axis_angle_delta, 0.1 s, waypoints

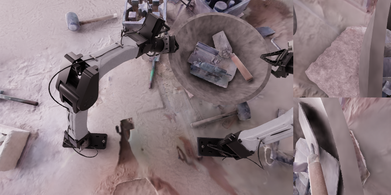R 375 -477 159, 54 60 -59, -12 -64 -76, 76. L 433 -63 148, 35 -62 -70, -18 -78 60, 76. Camera 19 12 762, 27 3 -96, 5 -100 -2

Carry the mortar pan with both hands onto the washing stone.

right position: -0.4 -0.5 -0.3; rotation: -0.87 0.27 0.42 3.7; gripper: 7.6
left position: -0.2 -0.1 0.1; rotation: -0.43 0.76 0.49 6.0; gripper: 7.6
